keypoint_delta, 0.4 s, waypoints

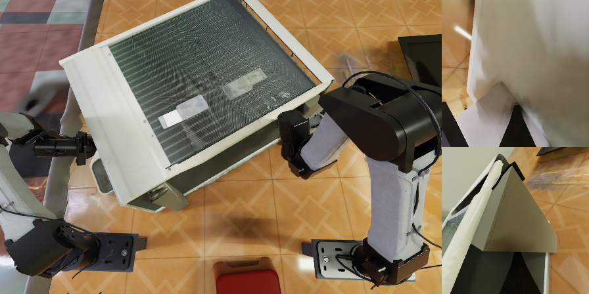R 232 620 341, 30 47 83, 60 58 -55, 0. L -410 712 267, 87 46 15, 20 -62 76, 0. Camera 887, -1 93 36, 100 1 0

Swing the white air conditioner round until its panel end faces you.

R540501508439518498441518502 L510483486499493516501495516
